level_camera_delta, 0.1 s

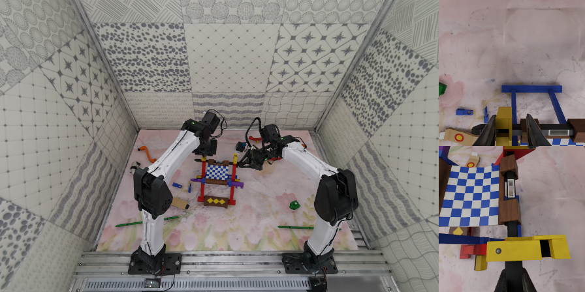R 107 716 484, -69 72 8, 11 -1 99, 16. L -58 683 528, 4 94 35, 99 -1 -11, 33. Camera 881, 0 77 64, 100 0 0

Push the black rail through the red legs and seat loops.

R503501500500500500484 L499494496499500500501
